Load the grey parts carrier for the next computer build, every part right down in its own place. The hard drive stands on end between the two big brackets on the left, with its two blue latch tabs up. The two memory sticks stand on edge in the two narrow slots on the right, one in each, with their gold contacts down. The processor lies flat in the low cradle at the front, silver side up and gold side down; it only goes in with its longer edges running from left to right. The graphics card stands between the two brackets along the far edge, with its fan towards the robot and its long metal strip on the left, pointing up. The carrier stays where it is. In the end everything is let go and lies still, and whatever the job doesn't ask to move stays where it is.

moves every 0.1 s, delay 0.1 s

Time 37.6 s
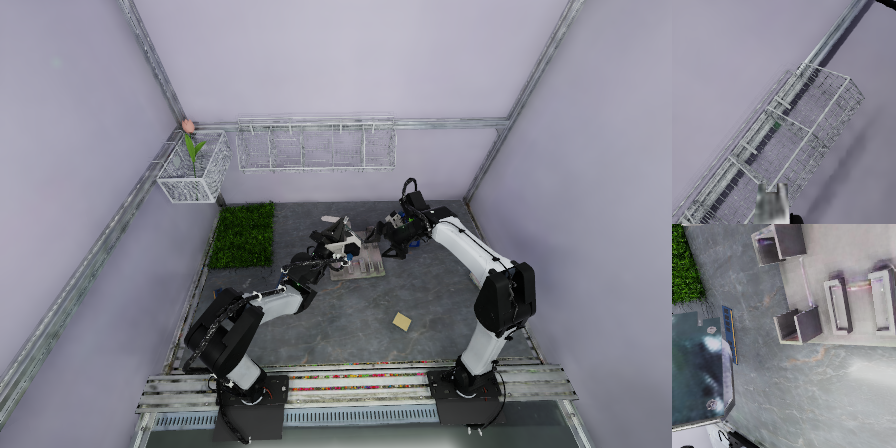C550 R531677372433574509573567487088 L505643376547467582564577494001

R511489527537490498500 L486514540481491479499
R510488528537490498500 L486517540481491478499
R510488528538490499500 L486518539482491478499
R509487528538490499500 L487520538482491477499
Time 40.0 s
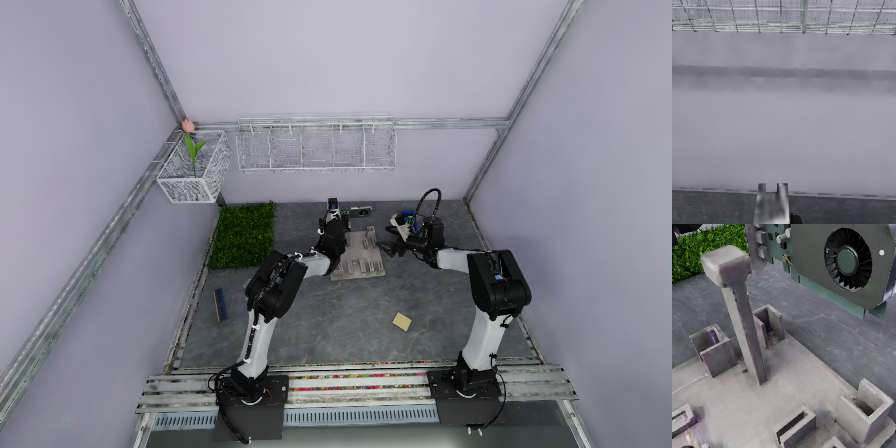C550 R542693396417532546551507586088 L495672417491498600600496509001

R504496506508499500500 L503524497
R504495506508500500500 L502522497
R504495505506500500500 L502520497
R503494505505501501500 L501517498
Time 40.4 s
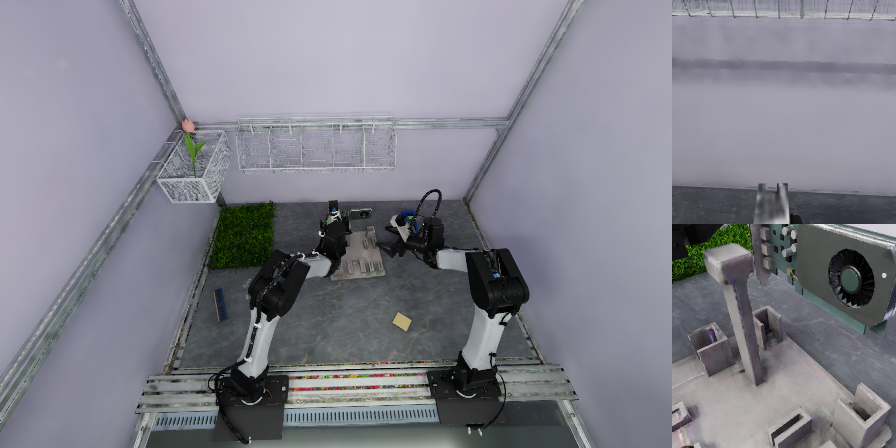C550 R542694397417530546549504587088 L496675417491497600599496509001

R503494504505501501500 L501515498
R503495505504501501500 L501515498
R503496504503501500500 L501516498
R502497503 L501515498
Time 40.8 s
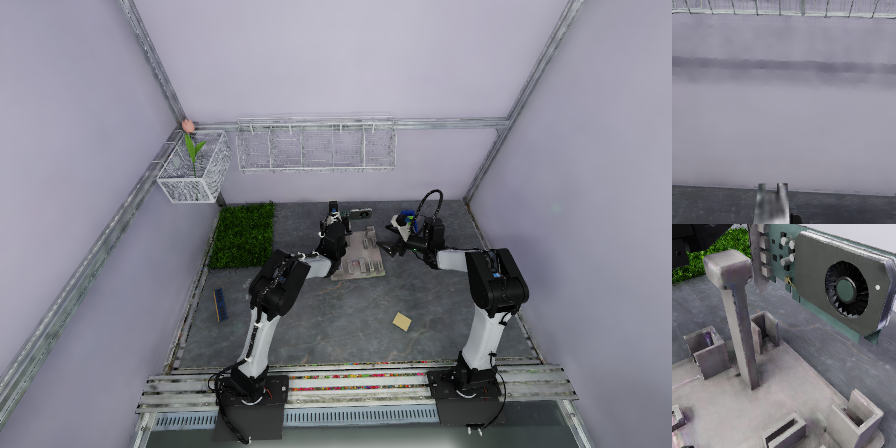C550 R542693397416528547549501587088 L496676417491497600599496509001

R501498502 L501510498
R500498501 L501503499
L501498500
L501497500
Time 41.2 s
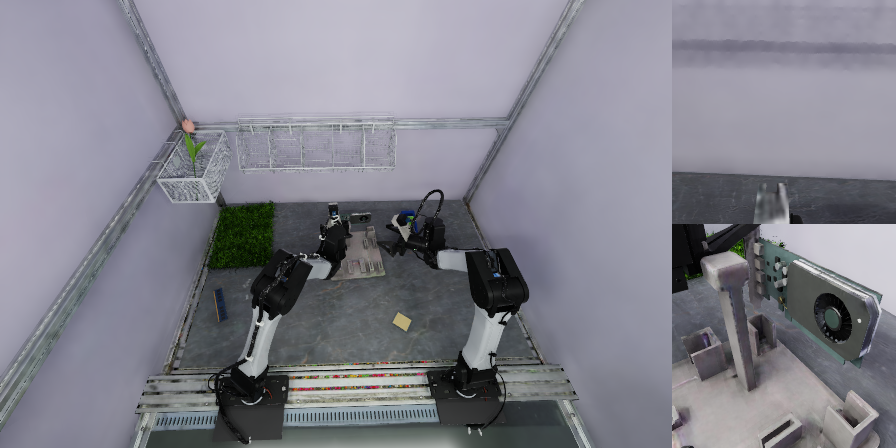C550 R543693398417528548550500587088 L496680416491499600600497509001

L501497500
L500498500
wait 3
L500503500501501499499
L500507499501501498499
L500510498502501497499
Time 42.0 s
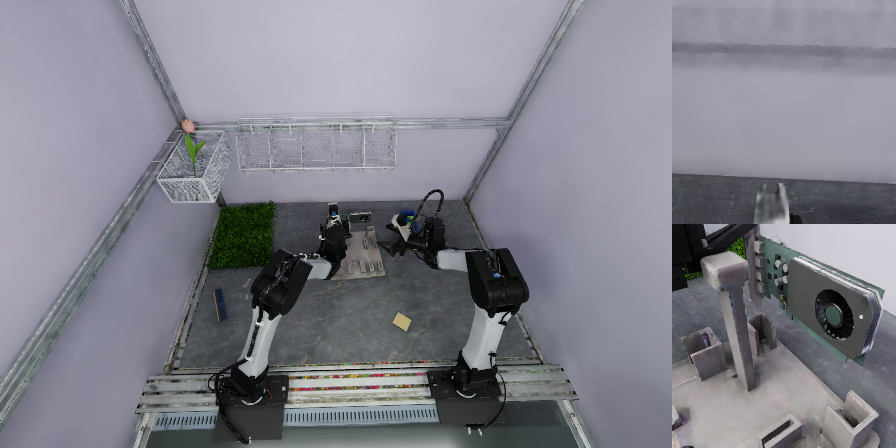C550 R543693398417528548550500587088 L496679416491498600599496509001

L500514498501501497499
L501515498
L501513498501501497499
L502511498501501497499
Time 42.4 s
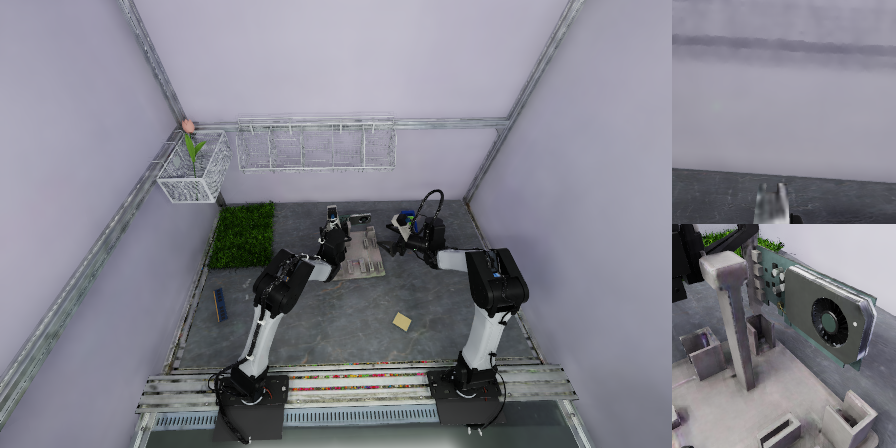C550 R543693398417528548550500587088 L496682415491497600599493509001

L502511498502501497499
L502509498
L501507499
L500505499
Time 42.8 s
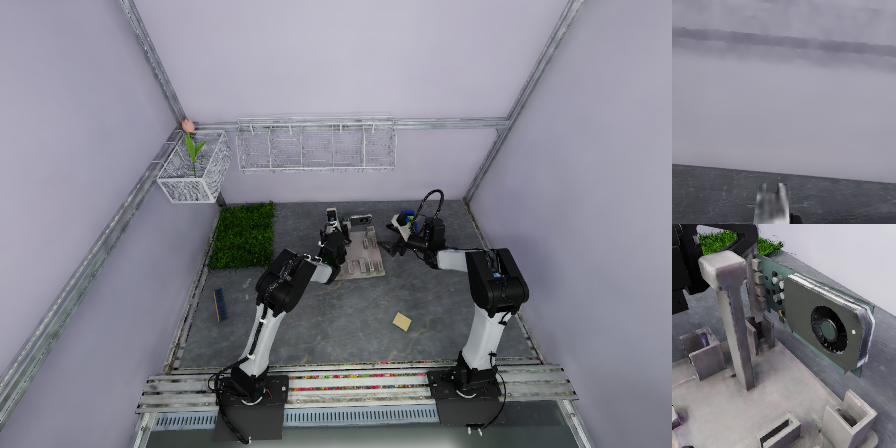C550 R543693398417528548550500587088 L496684415491496600599490508001

L500504500
L500505500
L501506500
L501506500
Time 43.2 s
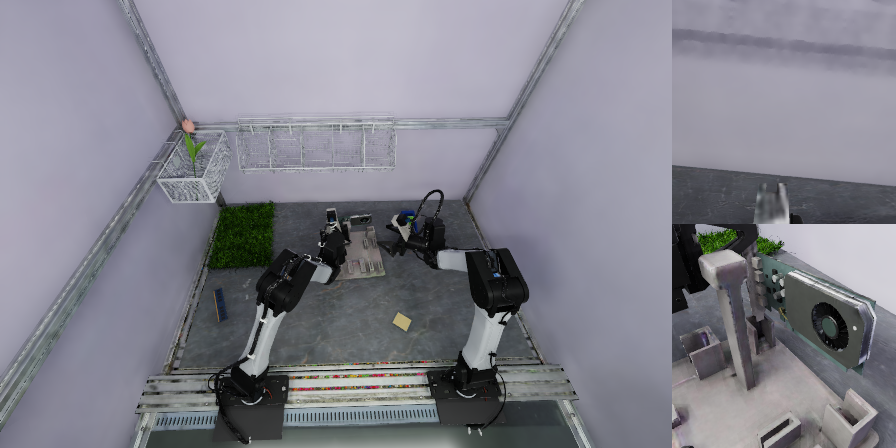C550 R543693398417528548550500587088 L496683415491495599599489508001

L500505500
L500502500
L501500500
hold
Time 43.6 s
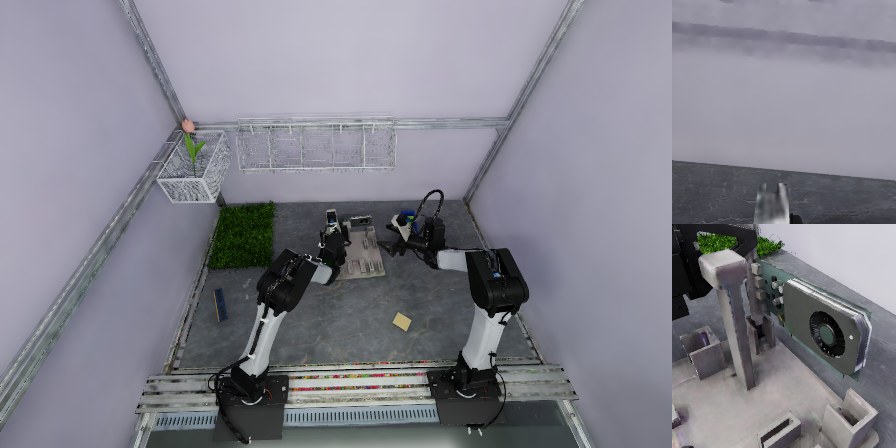C550 R543693398417528548550500587088 L496685415491496600599490508001

hold
L501502500
L500504500
L500507500
L500508500
L500508500
L500508500
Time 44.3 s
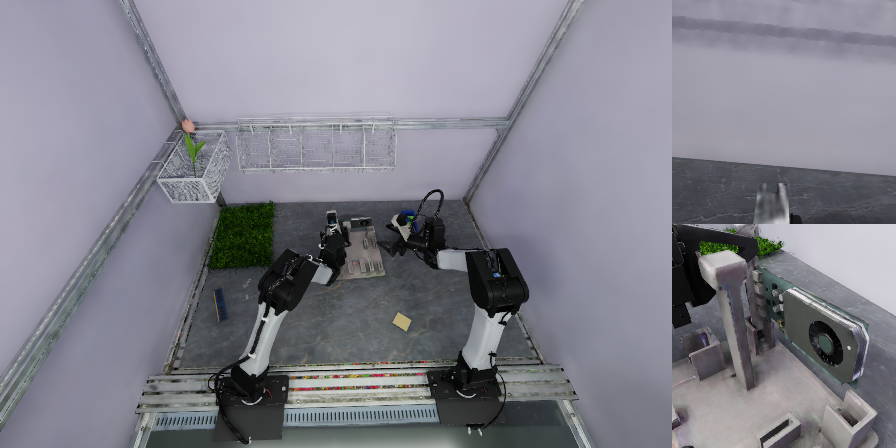C550 R543693398417528548550500587088 L496687415492496600599490508001

L500504500
hold
hold
L500498500
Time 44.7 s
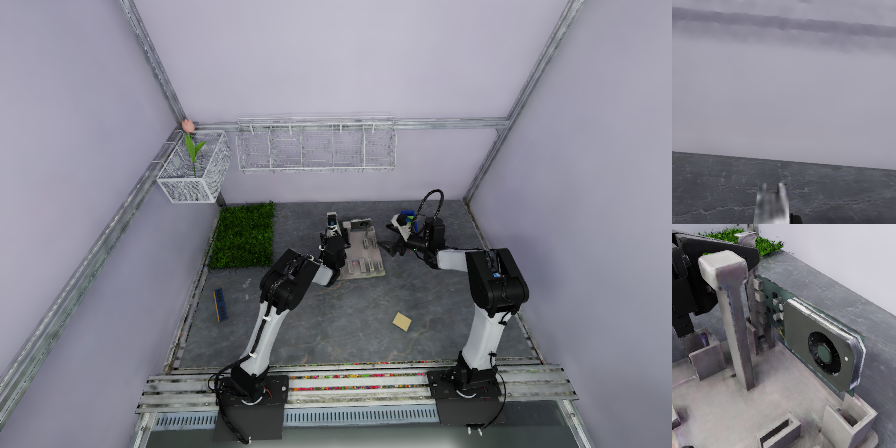C550 R543693398417528548550500587088 L496689415492496600599490508001

hold
hold
hold
hold
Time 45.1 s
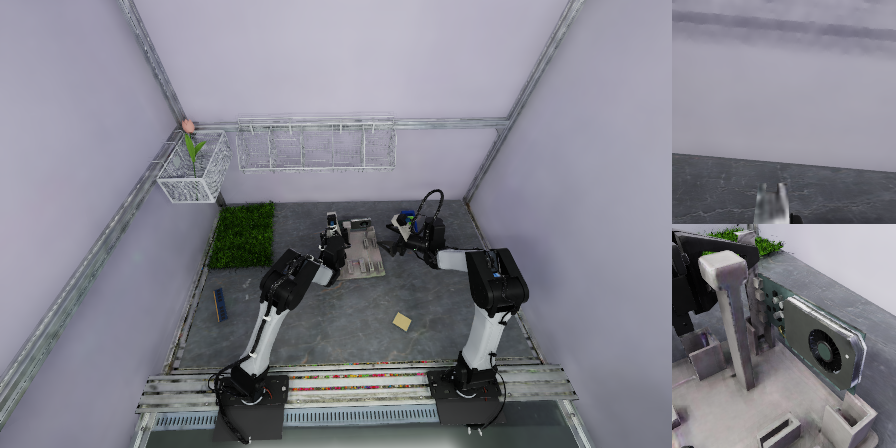C550 R543693398417528548550500587088 L496689415492496600599490508001

L498503500
L497506501499500499499
L495508501
L495509501
L494509500
L492508500
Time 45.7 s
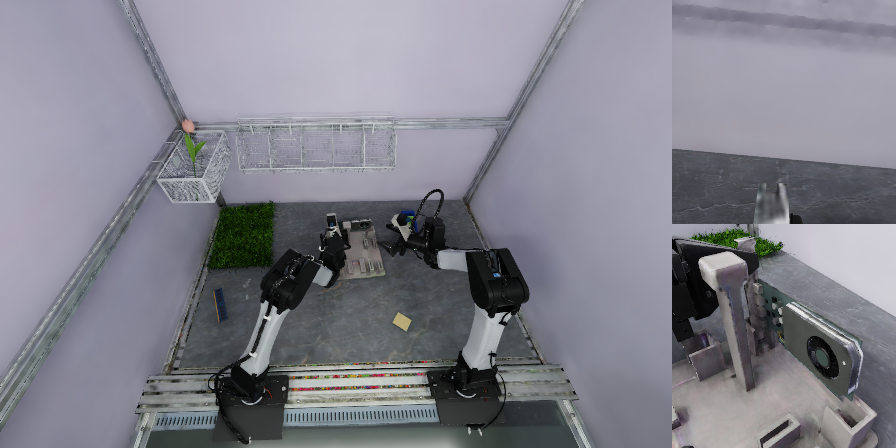C550 R543693398417528548550500587088 L496690415492496600599489507001

L492507501
L493505501
L495503501
L496502501
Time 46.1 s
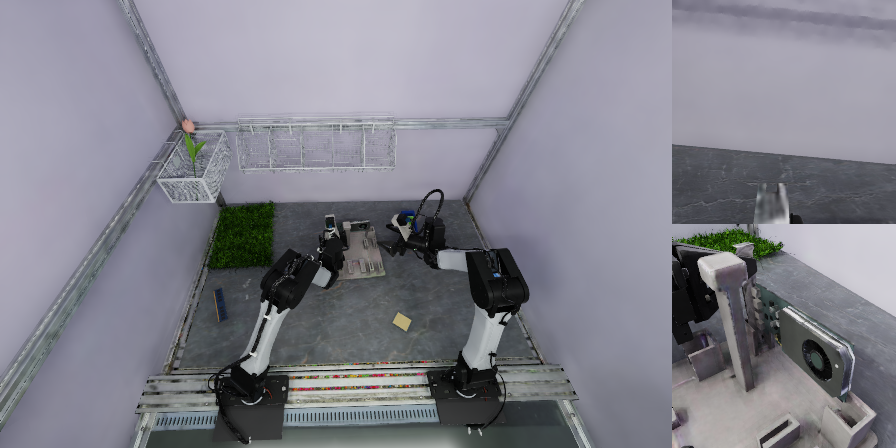C550 R543693398417528548550500587088 L495692414493496600599489507001

L498502501
L500503501500500502499
L502504501499500503499
L504505501499500504499
L506503501499500505499
L506503501500499506499
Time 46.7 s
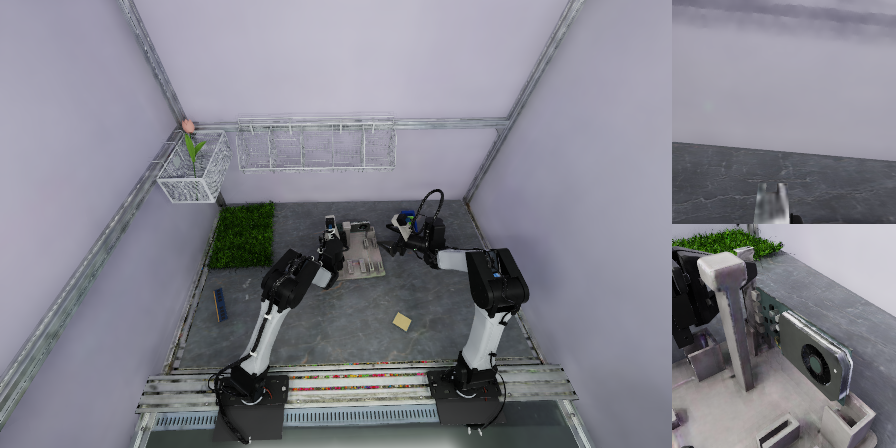C550 R543693398417528548550500587088 L495693414493497600599489507001

L504501502500499506499
L504499502500499504499
L503499502499499504499
L503499502499499504499
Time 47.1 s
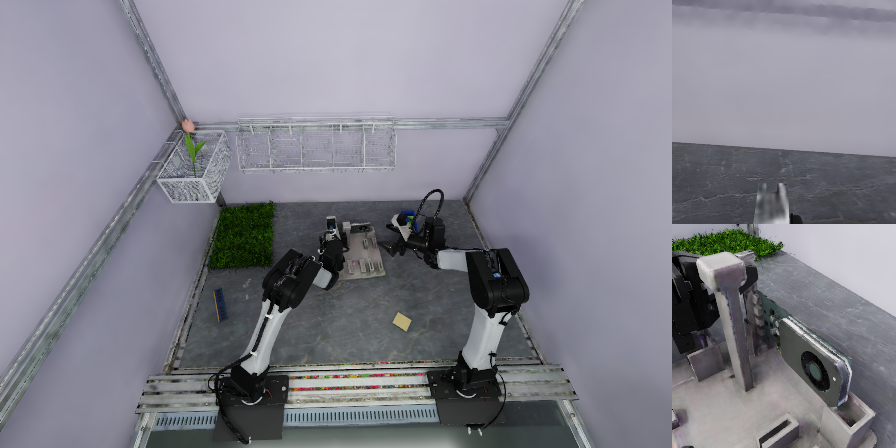C550 R543693398417528548550500587088 L496694414493496600599491506001

L503499502499499504499
L503499502499499504499
L502500502499499503499
L502501501
L501502501
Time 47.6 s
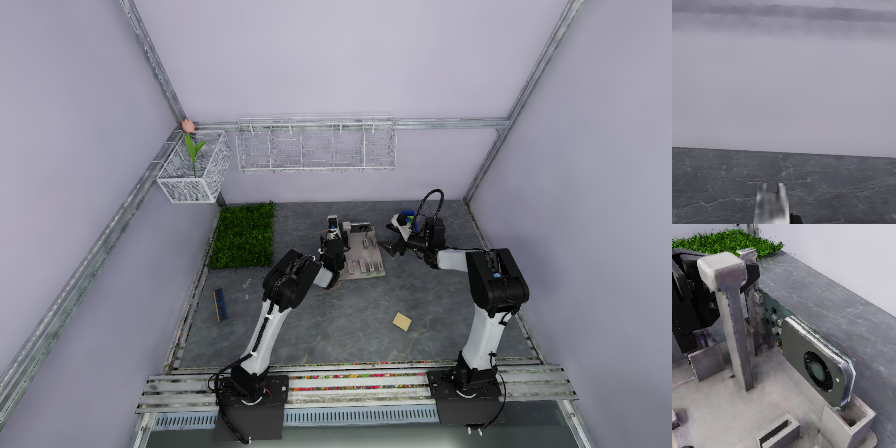C550 R543693398417528548550500587088 L496693415493496600600494507001

hold
hold
hold
hold
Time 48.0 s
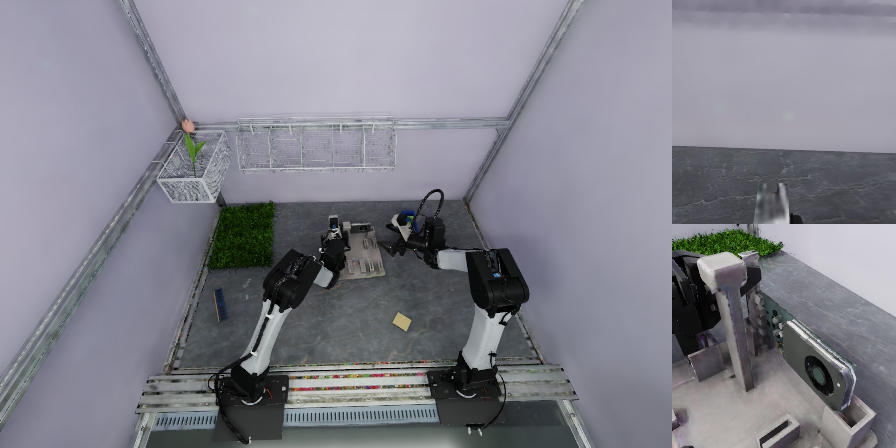C550 R543693398417528548550500587088 L497693415493497600600495507001

R502502494496503500484 L499500500500500499514
R503503489493506499484 L499500500500500499510
R504506479488511498491 L500500496500500499507
R506512472482516497500 L500502491
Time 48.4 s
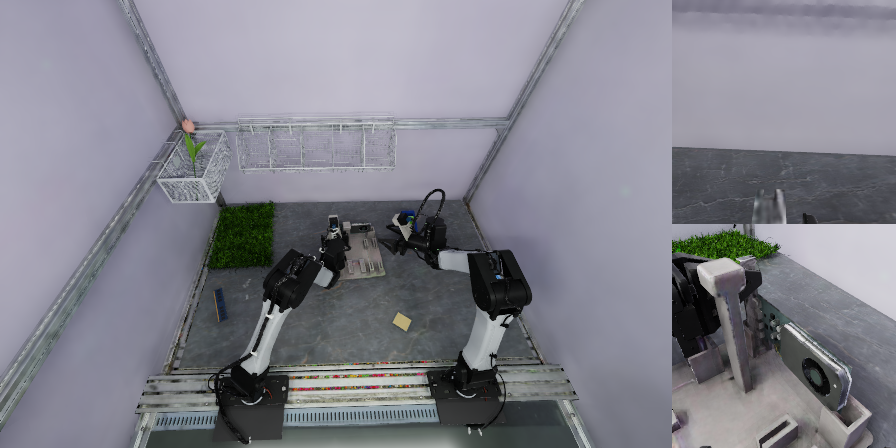C550 R544691397418529550552500585073 L497693415493496600600495507012

R505518468478518496500 L499500481
R506521468476520496500 L496500473
R509524469476521496500 L492492463
R511527469475521496500 L490477459
